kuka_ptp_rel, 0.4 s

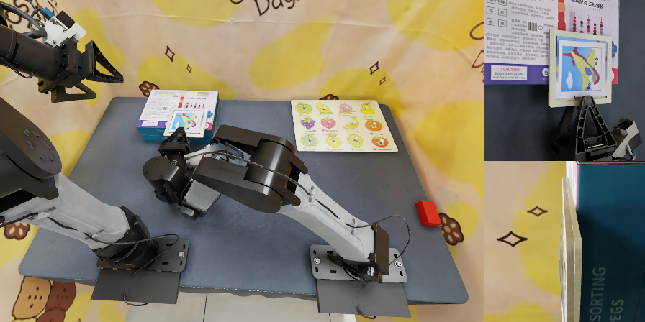R joints 73 142 74 68 71 90, 303 195 79, 100 3 0, 0 -1 -100, 31. L joints 34 88 92 -87 36 25, 283 315 257, 42 -42 -81, 1 -88 47, 91. Camera -88 3 558, 54 4 -84, 5 -100 -1

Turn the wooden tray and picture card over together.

R: PTP_REL {A1 -1.12, A2 -0.44, A3 -0.73, A4 0.22, A5 -1.14, A6 0.16}
R: GRIP(17.2)
L: GRIP(92.2)
